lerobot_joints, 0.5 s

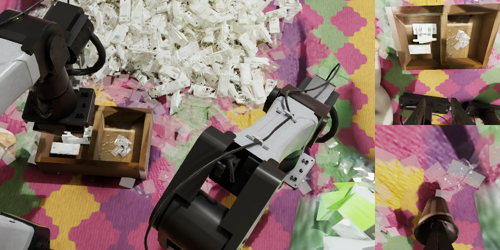R joints -20 97 62 -55 0 0, 269 -235 58, 0 -1 -100, -35 -94 1, 2. L joints -3 77 68 -81 0 -15, 209 119 163, -2 0 -100, 20 -98 0, 34. Camera -86 -175 870, 45 13 -88, 28 -96 0
{"right_j1.pos": -20.5, "right_j2.pos": 96.8, "right_j3.pos": 61.7, "right_j4.pos": -54.5, "right_j5.pos": 0.2, "right_j6.pos": -0.2, "right_grip.pos": 2, "left_j1.pos": -3.5, "left_j2.pos": 77.2, "left_j3.pos": 67.6, "left_j4.pos": -81.4, "left_j5.pos": 0.0, "left_j6.pos": -15.3, "left_grip.pos": 37}

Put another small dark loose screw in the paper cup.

{"right_j1.pos": -20.4, "right_j2.pos": 98.9, "right_j3.pos": 62.0, "right_j4.pos": -54.9, "right_j5.pos": 0.2, "right_j6.pos": -0.2, "right_grip.pos": 19, "left_j1.pos": -3.5, "left_j2.pos": 77.2, "left_j3.pos": 67.6, "left_j4.pos": -81.4, "left_j5.pos": 0.0, "left_j6.pos": -15.3, "left_grip.pos": 38}
